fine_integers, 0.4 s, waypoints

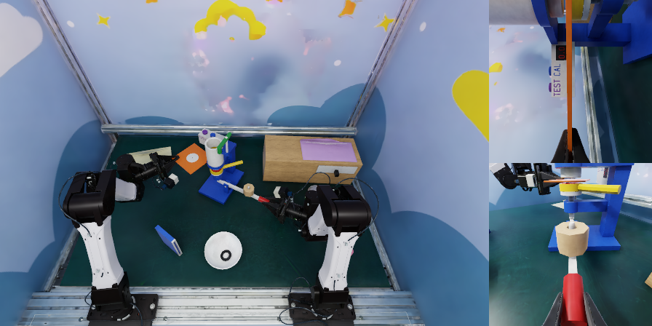R 345 -153 65, 46 87 -17, 88 -47 -2, 20. L 494 204 146, 57 -82 0, 0 0 -100, 3. Camera -131 -47 880, 63 -2 -77, -1 -100 2
34524,-15338,6524,-17139,-10103,-14292,2010,49441,20403,14623,-5873,18761,-18767,290

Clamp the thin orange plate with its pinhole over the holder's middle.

34846,-15166,9303,-16312,-9927,-14617,904,49439,20403,14620,-5874,18762,-18767,0
